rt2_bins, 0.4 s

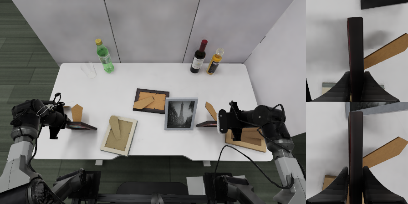R 235 -287 195, 22 20 -95, 97 2 23, 14. L 221 378 178, 16 0 -99, 99 -1 16, 14. Camera 3 -5 848, 44 2 -90, 3 -100 -1

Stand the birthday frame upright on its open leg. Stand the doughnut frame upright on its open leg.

0 129 128 128 128 128 128 255 128 129 128 129 129 129 255
